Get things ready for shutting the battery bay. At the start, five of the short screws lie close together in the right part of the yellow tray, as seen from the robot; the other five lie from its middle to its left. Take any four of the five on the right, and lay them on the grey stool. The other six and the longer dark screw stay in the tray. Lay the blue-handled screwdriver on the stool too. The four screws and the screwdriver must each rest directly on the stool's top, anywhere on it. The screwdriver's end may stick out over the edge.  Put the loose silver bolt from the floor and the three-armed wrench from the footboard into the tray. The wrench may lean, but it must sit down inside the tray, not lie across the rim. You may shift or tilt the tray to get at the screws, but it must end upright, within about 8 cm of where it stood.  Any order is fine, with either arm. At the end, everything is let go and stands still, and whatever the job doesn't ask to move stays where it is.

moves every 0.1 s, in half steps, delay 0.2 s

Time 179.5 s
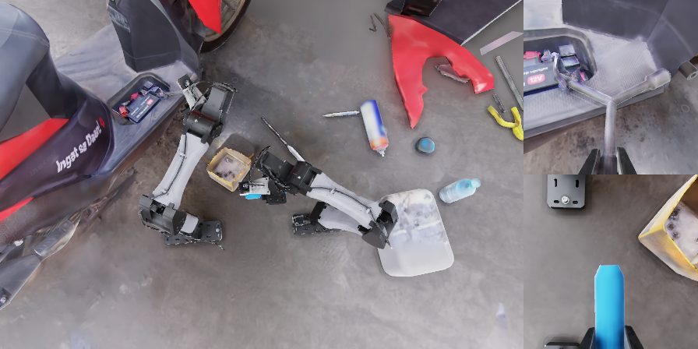C574 R503783312456590498494499600022 L448748373452559565582503557015

R508478536496516505490 L561492362471538457490
R506480529496514505490 L563492364473538458490
R503480524499510504490 L563494367473538461490
R492482506 L560494370472536465490
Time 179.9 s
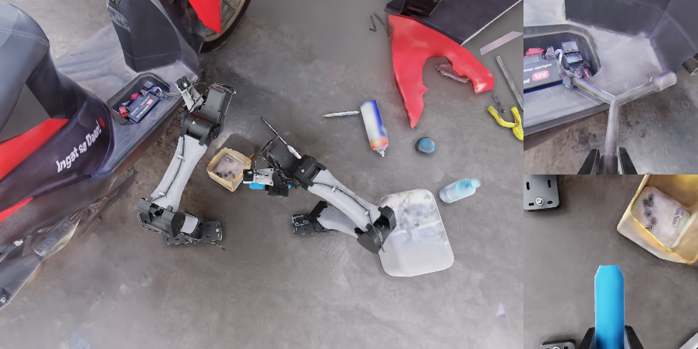C574 R506782319456590504506499600022 L448748371456561566583500556016

R506478529499512504490 L518498391474520475486
R507476535499516504490 L493490444489506482486
R522474554499528504490 L501488459493508481486
R534474561499532504490 L506488460497512476490
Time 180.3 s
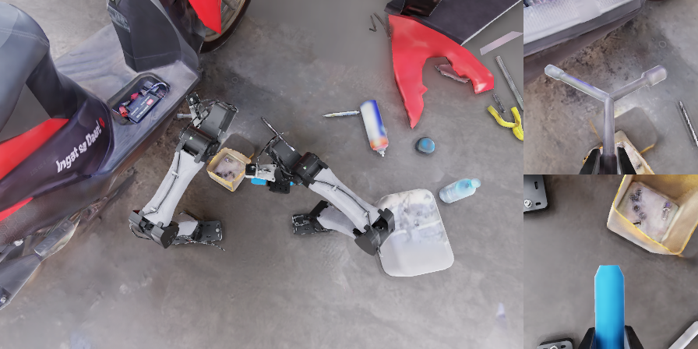C574 R508781321457590506512499599022 L460754353481581555592496538014

R531476553499528504490 L502480467501510480490
R535476551499530504490 L503484463500514479490
R540476551499530504490 L507492461497518479490
R536476547499526504490 L503492469500516482490
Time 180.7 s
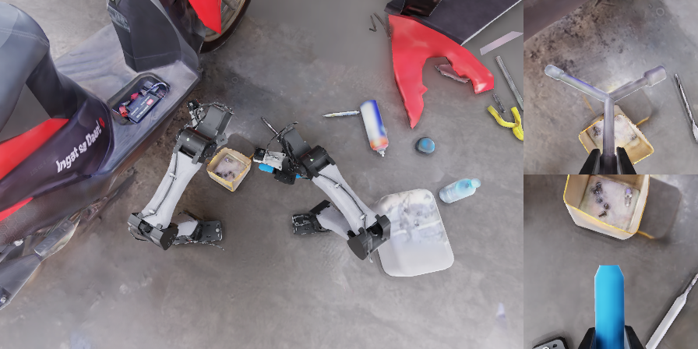C574 R514779329458590514529499596022 L463756348493588547593489535014

R542476547499530504490 L509494465499520480490
R547474546499530504490 L512496465497522479490
R542476540500528506490 L509492471502520483490
R548476539500528506490 L512494468499522480490
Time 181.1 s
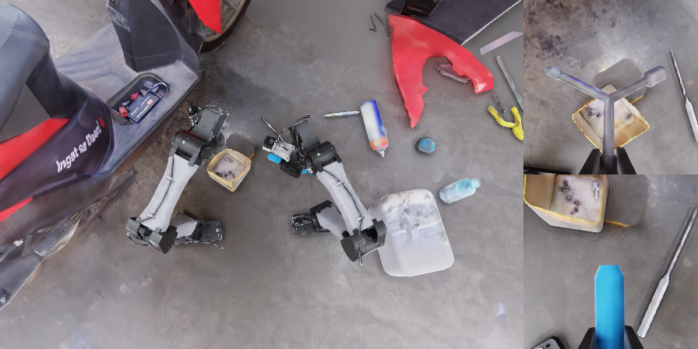C574 R522778337462590521547499588022 L465761342505593537593482531014

R554476539500532506490 L517498465498524477490
R548474534500528506490 L512494471501520480490
R552474532500528506490 L515496465500524479490
R559474530500530506490 L520498462498526475490
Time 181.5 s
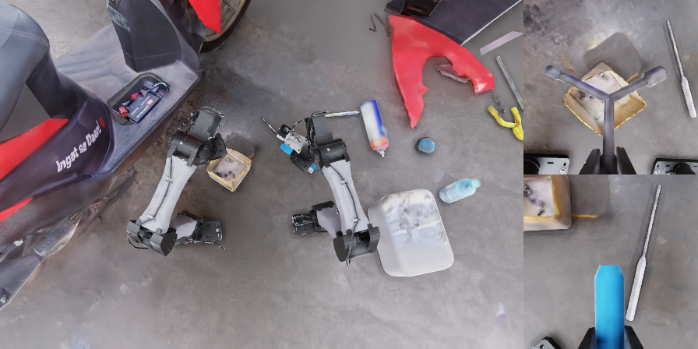C574 R532776343467590529564499577022 L467765337516595527593476527014

R551478526500526506490 L515496468501522477490
R554476523502528504490 L519500463500524476490
R560476520502530504490 L523500462498526475490
R554476520502526504490 L519496469501524477490
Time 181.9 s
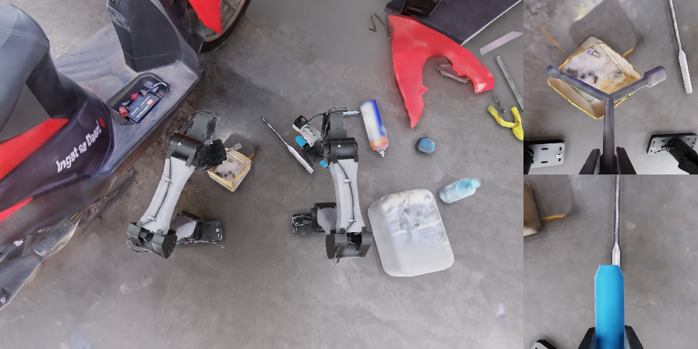C574 R541774346472590534576499566022 L470768332528595516592469524014

R561476518502530504490 L511488481507518482490
R566476515502532504490 L505480491515514489490
R559476511502528504490 L501478496517512493490
R562476508503528505490 L500478497517510496490
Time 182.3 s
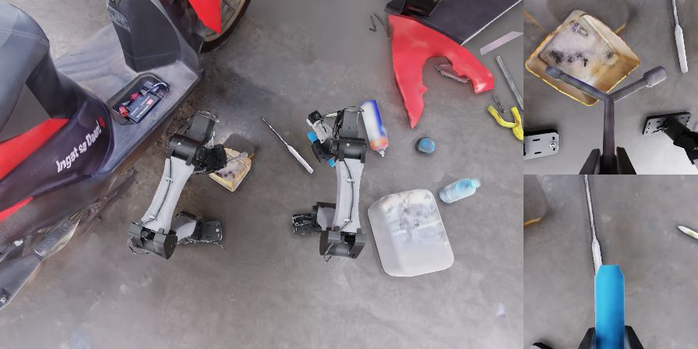C574 R552773348479590539587499550022 L472771329536593507591463520014

R567476505502530504490 L498478499517508496490
R561478506502526504490 L498478499517508496490
R563476504505528504490 L498480499517506496490
R567476500505530504490 L499486502511504496490
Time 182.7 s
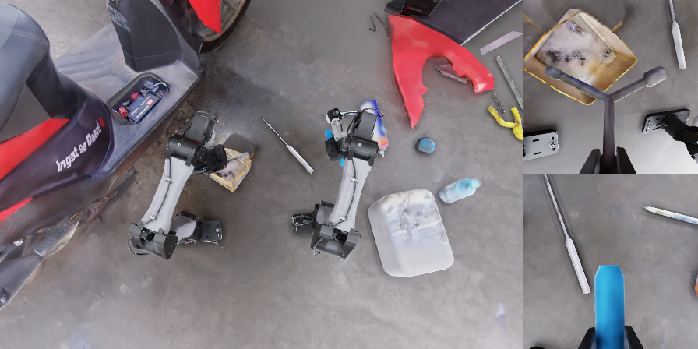C574 R563771348487590542595499532022 L472770328537592509591462517014

R562478498505528504490 L499494504507502498490
R565476495505528504490 L501500508
R569478491505530504490 L502502507
R562478493505528504490 L502502507
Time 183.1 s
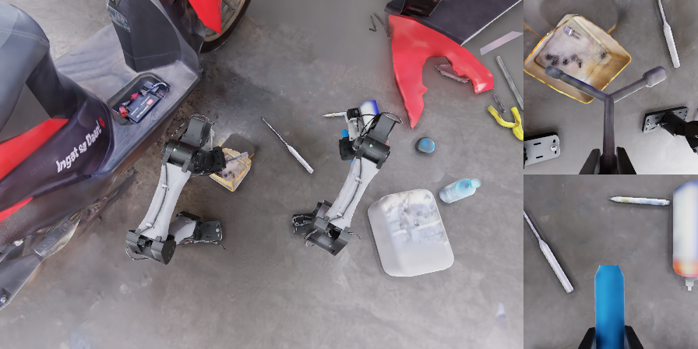C574 R574770346495590544599499515022 L472768327539592512591460514014

R563478488505528504490 L502502507
R567478484505530504490 L502502507
R565480483505528504490 L502502507
R567480478506528502490 L502500504
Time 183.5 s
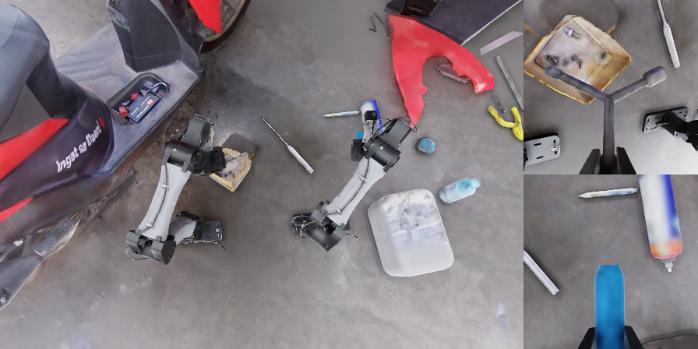C574 R585768343503590544600499496022 L472768327539591512591460513014

R568480474504530501490
R563480473504528501490
R564482469504530501490
R568484461504532501490
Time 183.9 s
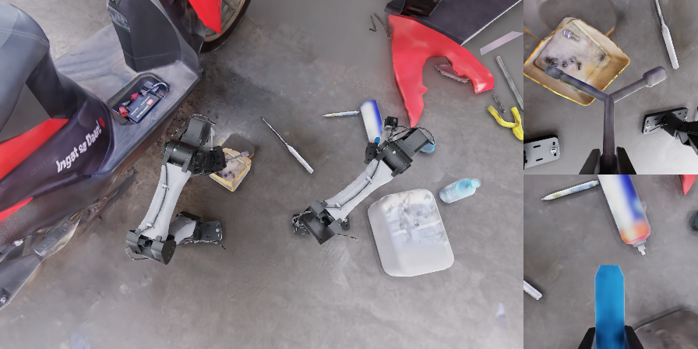C574 R596767338511590543597499477022 L472768328539591513591460513014

R563484464504530501490
R562484459504530501490
R562484453506532500490
R559484450506532500490
